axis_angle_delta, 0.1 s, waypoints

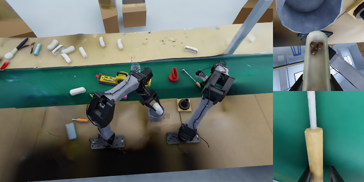R 337 -457 -4, 7 3 -100, 50 -87 1, 30. L 144 -71 171, -50 -59 -63, 58 -77 26, 35. Camera -193 49 982, 48 -1 -88, -6 -100 -2

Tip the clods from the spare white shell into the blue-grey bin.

right position: 0.0 0.0 0.1; rotation: -0.50 -0.72 0.48 0.4; gripper: 3.0
left position: 1.4 0.7 0.2; rotation: -0.65 0.66 0.37 18.0; gripper: 0.0
